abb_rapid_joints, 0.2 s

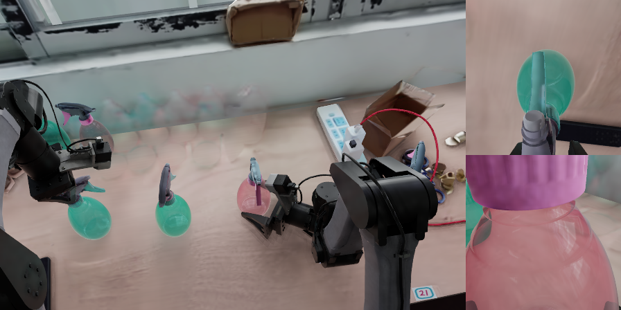R joints -1 127 30 82 -54 -12, 378 -100 37, 59 79 -14, 80 -60 -2, 92. L joints 8 117 117 -88 1 80, 391 287 169, 3 0 -100, -95 -31 -3, 33. Camera 5 -9 713, 61 -7 -79, -16 -99 -4
T_ROB_R: MoveAbsJ [-1.4,126.7,29.9,82.1,-54.2,-12.2], vmax, fine, tool0;
T_ROB_R: g_MoveTo 92.0;
T_ROB_L: MoveAbsJ [8.4,117.4,117.4,-87.9,1.0,80.0], vmax, fine, tool0;
T_ROB_L: g_MoveTo 33.0;

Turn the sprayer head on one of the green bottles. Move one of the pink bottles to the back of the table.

T_ROB_L: MoveAbsJ [8.5,117.2,117.3,-87.7,1.2,79.8], vmax, fine, tool0;
T_ROB_L: g_MoveTo 33.3;
